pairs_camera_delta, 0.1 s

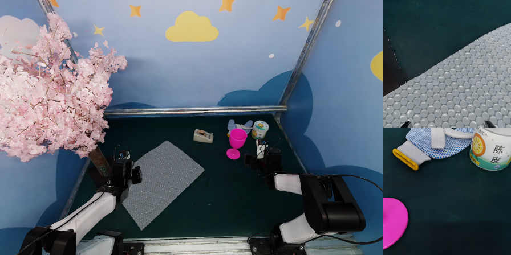R 325 144 892, -1 -23 97, 100 -3 0, 97. L -279 206 825, -12 -9 99, 98 -18 10, 57. Camera 812, -1 -70 -72

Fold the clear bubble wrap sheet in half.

L: position x=-15 y=+38 z=-28 rotation rx=-9.7 ry=-9.0 rz=-9.7 grip=-18
